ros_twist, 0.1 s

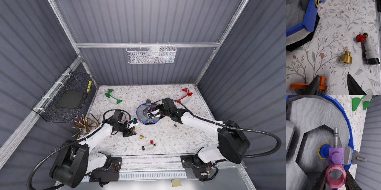R 335 -36 123, 51 56 -65, 67 22 71, 31. L 194 121 62, 2 -72 -70, -96 -22 20, 43. Camera -59 56 792, 64 -1 -77, -2 -100 -1

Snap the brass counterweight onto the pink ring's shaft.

right_twist: {linear: {x: 0.000, y: 0.000, z: 0.000}, angular: {x: 0.00, y: 0.00, z: 0.00}}
right_gripper: {position: 0.017}
left_twist: {linear: {x: -0.044, y: -0.013, z: -0.033}, angular: {x: 0.02, y: -0.19, z: -0.34}}
left_gripper: {position: 0.043}
